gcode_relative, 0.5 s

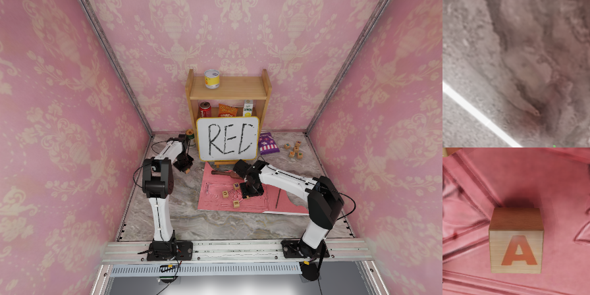R 230 -73 86, -1 0 -100, 16 -99 0, 53. L 408 277 44, -2 -1 -100, 73 -68 -1, 28. Camera -92 69 894, 62 0 -79, -1 -100 -1

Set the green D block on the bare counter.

T1 G91 G1 X-0.1 Y0.6 Z0.1 A0.1 B0.0 C-0.1 S53.7
T2 G91 G1 X-3.3 Y1.7 Z-17.1 A0.0 B1.3 C0.2 S11.6
